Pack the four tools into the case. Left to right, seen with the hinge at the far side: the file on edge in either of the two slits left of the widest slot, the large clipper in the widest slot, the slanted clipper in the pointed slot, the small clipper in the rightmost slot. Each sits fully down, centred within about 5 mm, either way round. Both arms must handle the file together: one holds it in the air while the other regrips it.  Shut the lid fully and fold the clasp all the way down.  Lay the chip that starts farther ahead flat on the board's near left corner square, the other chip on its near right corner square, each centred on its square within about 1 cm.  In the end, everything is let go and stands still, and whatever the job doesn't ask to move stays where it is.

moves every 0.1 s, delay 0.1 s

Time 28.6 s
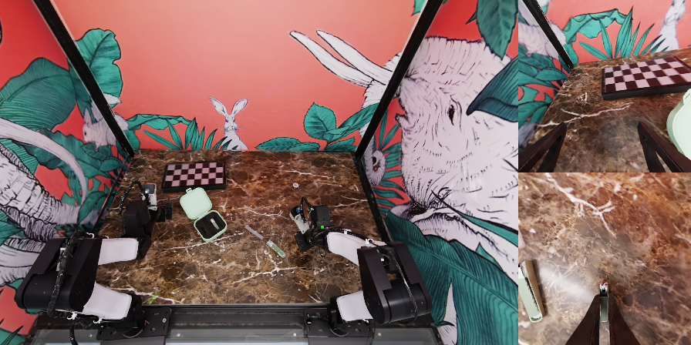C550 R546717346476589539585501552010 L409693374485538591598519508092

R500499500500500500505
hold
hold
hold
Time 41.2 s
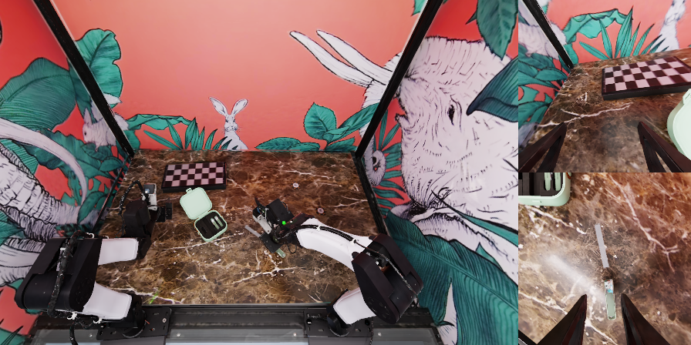C550 R517706338474593527574501568045 L409693374485538591598519508092

R514500496507493506500
R502501502507494506500
R496501506507495506500
R492495509508496506500
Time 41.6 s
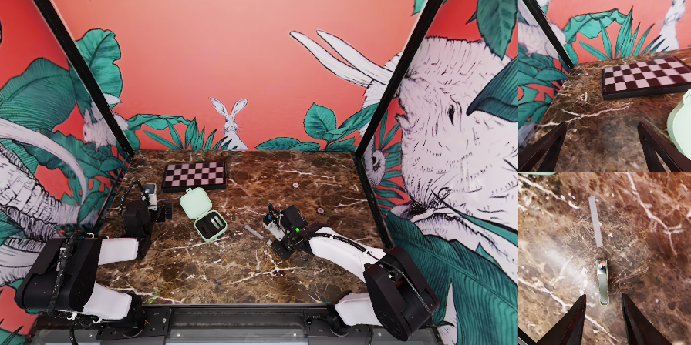C550 R524709334472593525571502570046 L409693374485538591598519508092

R492493510508497506500
R493493509507498505500
R494493508506498505500
R495493507505498504500
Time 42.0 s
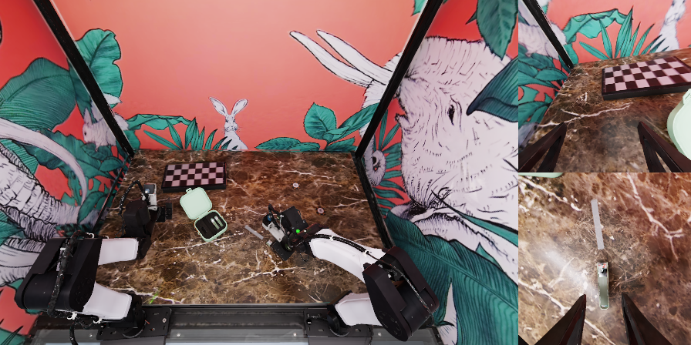C550 R524709335471592527570501572046 L409693374485538591598519508092

R495493506505499504500
R495493506505499504500
R495493506505499504500
R495493506505499504500
R495493507505499504500
R495493506505499504500
R496493506504499504500
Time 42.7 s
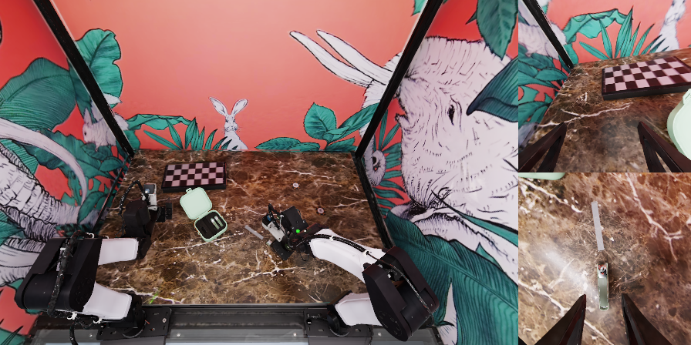C550 R523709335470591528570501572046 L409693374485538591598519508092

R496494505504499504500
R497494504504499503500
R497494504504499503500
R497494504504499503500
R497494505504499503500
R497494505504499503500
R497494505504499503500
R497494505504499503500
R497494505504499503500
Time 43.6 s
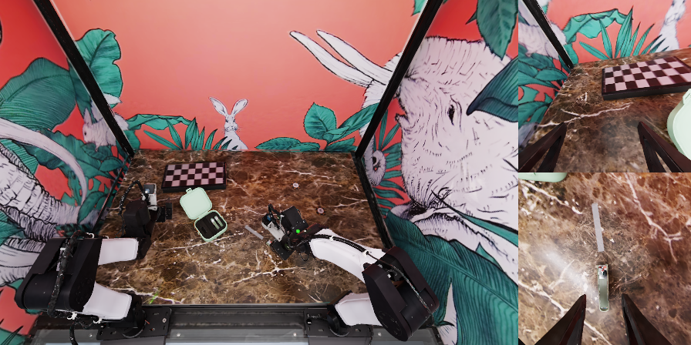C550 R523709335470591528569501572046 L409693374485538591598519508092

R497494504503499503500
R498494503503499502500
R498496502
R499497501
